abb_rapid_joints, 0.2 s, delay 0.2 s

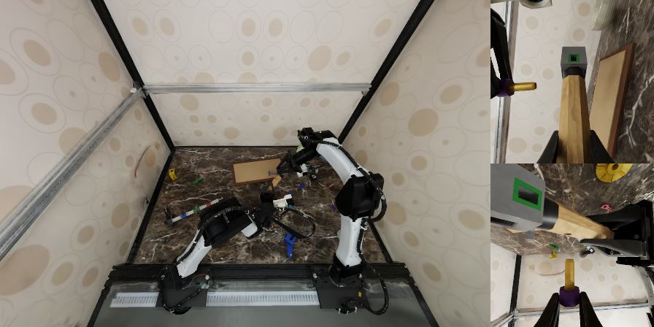R joints 11 121 117 -79 -46 102, 395 -102 202, -7 72 -69, -100 -4 6, 17. L joints -59 129 54 73 -44 77, 357 -68 112, 96 -27 -2, -7 -20 -98, 28. Camera -55 64 799, 63 -1 -77, -1 -100 0
T_ROB_R: MoveAbsJ [11.4,121.4,116.7,-79.2,-45.5,102.4], vmax, fine, tool0;
T_ROB_R: g_MoveTo 17.2;
T_ROB_L: MoveAbsJ [-58.9,129.0,53.5,73.3,-43.7,76.9], vmax, fine, tool0;
T_ROB_L: g_MoveTo 27.7;

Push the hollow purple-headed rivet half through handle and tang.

T_ROB_R: MoveAbsJ [11.6,122.6,113.6,-75.5,-48.4,102.5], vmax, fine, tool0;
T_ROB_R: g_MoveTo 0.0;
T_ROB_L: g_MoveTo 0.0;
